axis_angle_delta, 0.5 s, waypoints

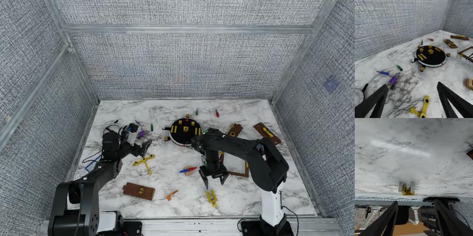R 176 -106 54, -47 -13 -87, 24 -97 1, 69. L 368 223 140, 76 -53 -36, -57 -82 -1, 95. Camera -119 60 885, 63 0 -78, -1 -100 0

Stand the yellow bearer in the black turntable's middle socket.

right position: -3.2 1.3 1.1; rotation: 0.49 -0.81 0.34 3.3; gripper: 6.8
left position: 0.0 0.0 0.0
